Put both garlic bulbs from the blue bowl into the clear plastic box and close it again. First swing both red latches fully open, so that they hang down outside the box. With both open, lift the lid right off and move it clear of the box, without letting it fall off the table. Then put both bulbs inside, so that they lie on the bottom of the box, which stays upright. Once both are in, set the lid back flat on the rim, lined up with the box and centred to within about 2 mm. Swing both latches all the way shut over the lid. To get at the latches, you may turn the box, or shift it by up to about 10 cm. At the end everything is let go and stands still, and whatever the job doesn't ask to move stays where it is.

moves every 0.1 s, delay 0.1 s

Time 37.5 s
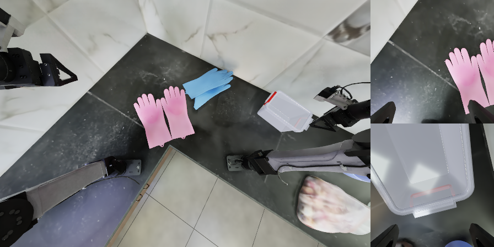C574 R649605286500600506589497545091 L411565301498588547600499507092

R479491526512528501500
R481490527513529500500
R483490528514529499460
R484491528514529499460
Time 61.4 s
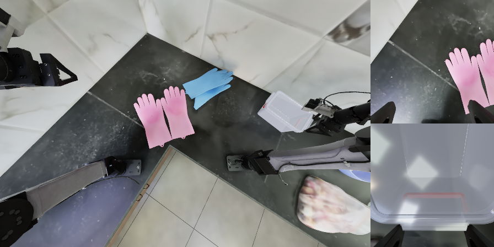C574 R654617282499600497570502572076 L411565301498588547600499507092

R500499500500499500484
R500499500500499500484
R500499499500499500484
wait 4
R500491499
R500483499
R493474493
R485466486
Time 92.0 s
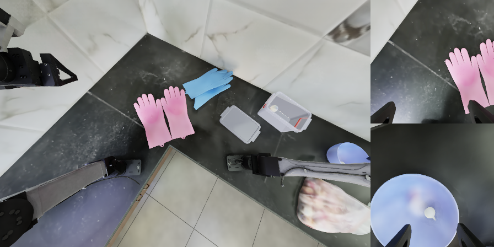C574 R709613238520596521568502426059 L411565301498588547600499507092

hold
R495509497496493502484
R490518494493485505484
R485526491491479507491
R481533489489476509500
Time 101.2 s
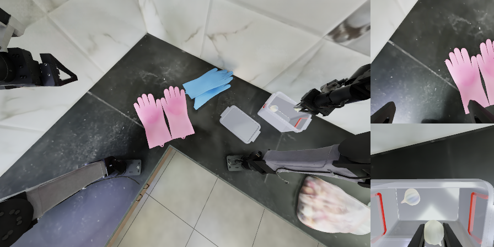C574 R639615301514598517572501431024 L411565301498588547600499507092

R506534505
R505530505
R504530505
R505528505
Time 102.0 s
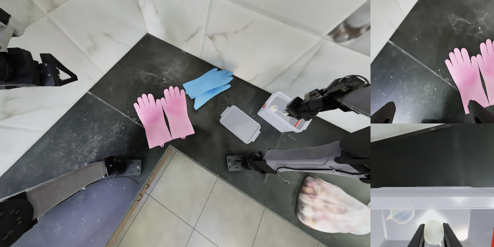C574 R640627302517597519572501431024 L411565301498588547600499507092

R501521500
R500522499498500502490
R499519499498500502490
R500517499498500502490
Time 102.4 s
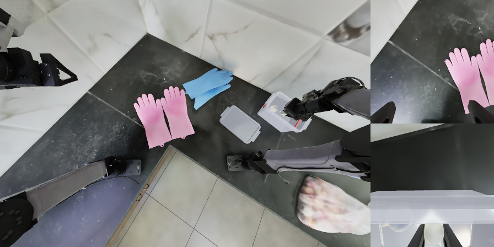C574 R640630302517597520572501431024 L411565301498588547600499507092

R500518499498500502490
R499519499497500502490
R499517498497500503490
R499514498497500503490
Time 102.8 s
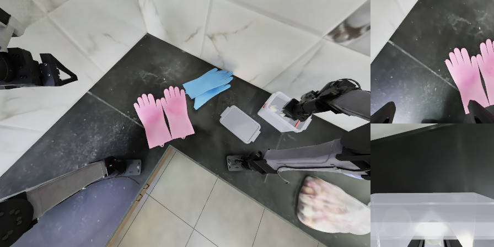C574 R640632302517597520572501431024 L411565301498588547600499507092

R499512498498500502490
R499511498
R499511498498499502514
R498511498498499503514
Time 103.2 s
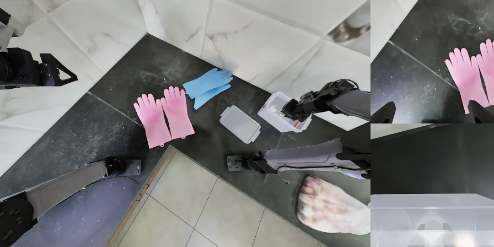C574 R640633303518596520572501431026 L411565301498588547600499507092

R498509498498499502511
R499506498
R499502499
hold
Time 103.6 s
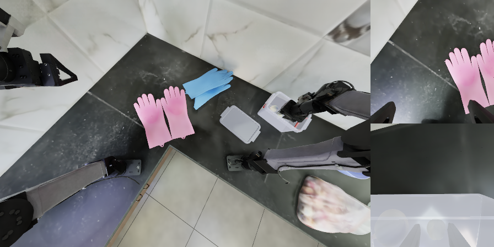C574 R640635302516597518572501431036 L411565301498588547600499507092

hold
hold
hold
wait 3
R500493500
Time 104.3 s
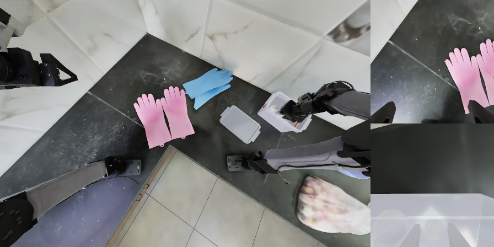C574 R640635302516597518572501431036 L411565301498588547600499507092

R500485500
R500470500
R501455501
R503437503
R502425502
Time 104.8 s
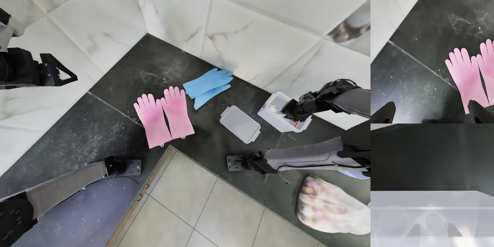C574 R641629303515597517573501431036 L411565301498588547600499507092

R510428486497500499500
R518437470492500501500
R523457458490500502500
R522473455488499502500
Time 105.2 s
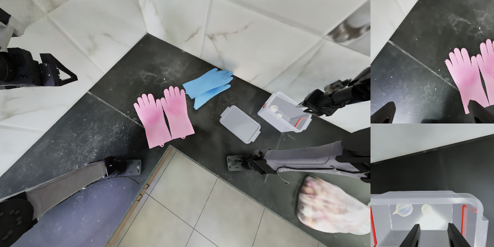C574 R650609299519597517571499430036 L411565301498588547600499507092

R519487456487498503500
R511492471489497503500
R515492473491497502500
R519491471491497501500
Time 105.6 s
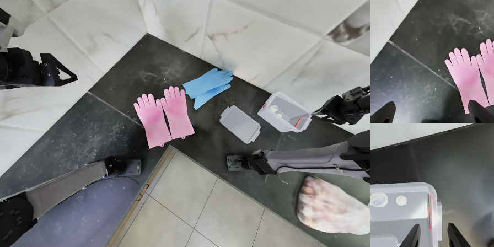C574 R656608289516598508571494430036 L411565301498588547600499507092

R527491466491498500500
R520492473492498500500
R518493474492497500500
R520494473491497501500
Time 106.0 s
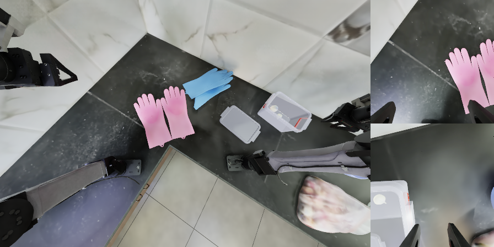C574 R664608281516599503571490431036 L411565301498588547600499507092

R526494468491497500500
R520494473492499500500
R518496473492498501500
R520497473491497501500
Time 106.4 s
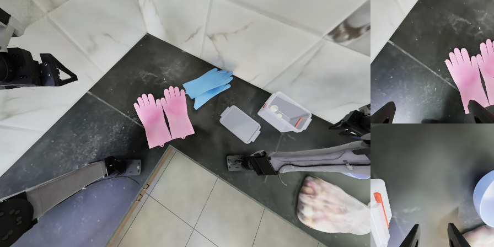C574 R672609272516599497571486431036 L411565301498588547600499507092

R525499471491497500500
R519499473492499500500
R515500478493498500500
R513499485494498500500
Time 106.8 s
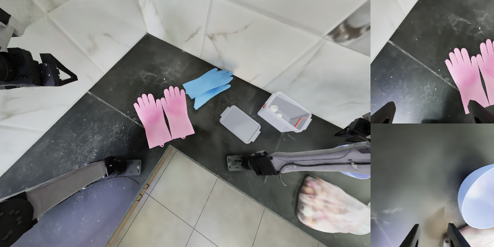C574 R678612265515598491572483433036 L411565301498588547600499507092

R514500486494498499500
R513500487495499499500
R512498489495499498500
R512496491496500498500
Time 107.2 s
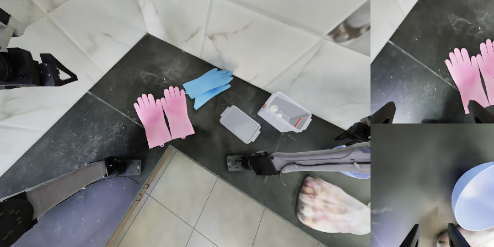C574 R681614261513598487574482435036 L411565301498588547600499507092

R513495493496500497500
R513495493497500497500
R512496492497500497500
R512496493497500497500
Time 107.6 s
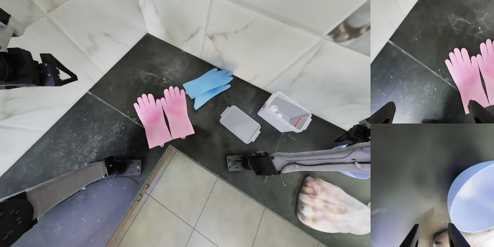C574 R682616259513598485574480436036 L411565301498588547600499507092

R511494495497500497500
R509493497498500497500
R508492498498500497500
R507491498499500497500
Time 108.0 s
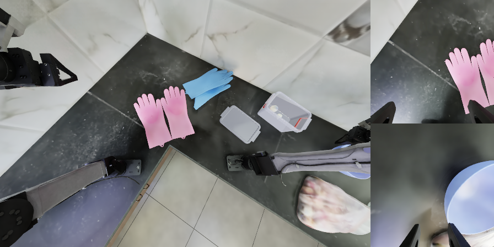C574 R683617259513598485574480436036 L411565301498588547600499507092

R507491498499501497500
R507492498499501497500
R505493499
R502496499
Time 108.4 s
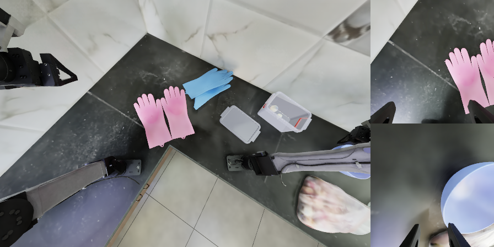C574 R685615258516597484574478436036 L411565301498588547600499507092

hold
hold
hold
hold
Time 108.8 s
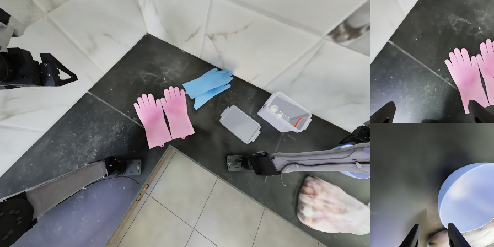C574 R685614258517597484573477436036 L411565301498588547600499507092

hold
R503509494
R506515490
R506517489
R504521490
R500523494
R498524496500498502500
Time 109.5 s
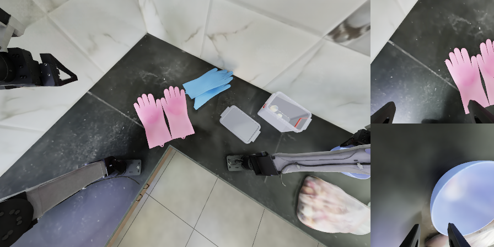C574 R688618254517597483572476435036 L411565301498588547600499507092

R498522496500498502500
R499518497
R498517497
R498517497
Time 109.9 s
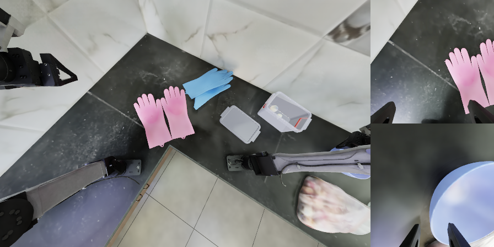C574 R689621254518597483572476435036 L411565301498588547600499507092

R497519497500498503500
R497519498500498503500
R495516499500498503500
R494513499
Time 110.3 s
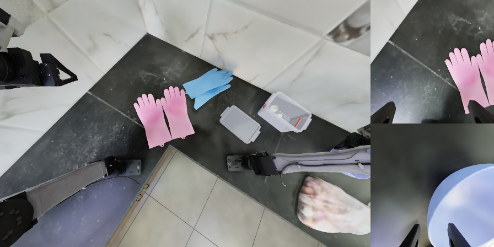C574 R690624253517597483572476435036 L411565301498588547600499507092

R494511499
R494510499
R494510499
R493510499
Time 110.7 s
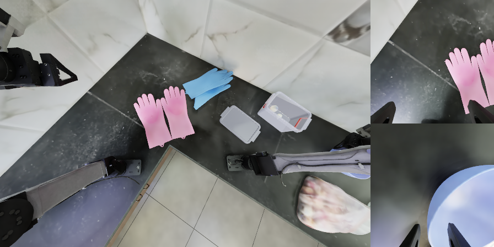C574 R689624253517597483572476435036 L411565301498588547600499507092

R494508500
R497505501
R500502501
R500501502
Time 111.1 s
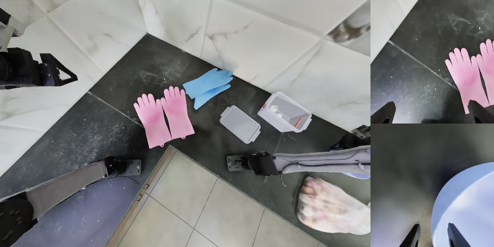C574 R688626252516597483573477436036 L411565301498588547600499507092

hold
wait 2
R499500500500500500495
R499500500500500500495
R500500500500500500492
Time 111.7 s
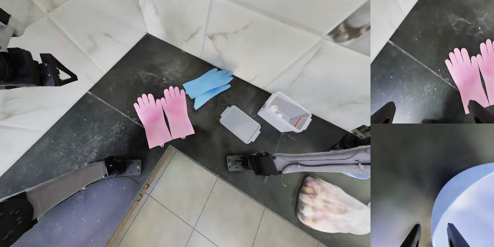C574 R688626252516597483573477436032 L411565301498588547600499507092

R500499501500500500492
R501499501500500500492
R501499501500500500492
R501499500500500500492
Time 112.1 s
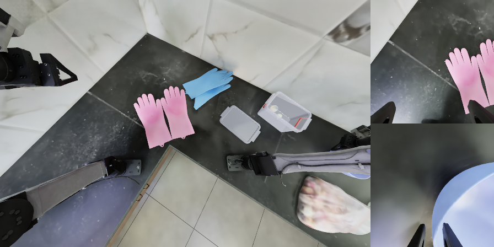C574 R688627252515597482574477436021 L411565301498588547600499507092

R501498500500500500492
R501498501500500499492
R501498501500500499493
R501498501500500499495
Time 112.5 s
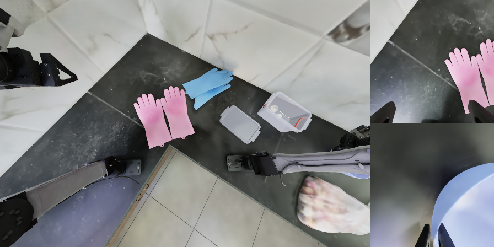C574 R688627252515597482574477436009 L411565301498588547600499507092

R501498500500500500495
R501498500500500500495
R501498500500500499495
R502498501500500499495
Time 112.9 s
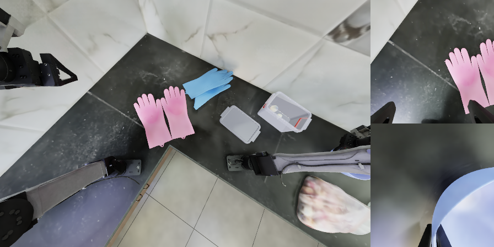C574 R688627252515597483574477436007 L411565301498588547600499507092

R502498501500500499506
hold
hold
R501498500
R501498500
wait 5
R505498499500500500490
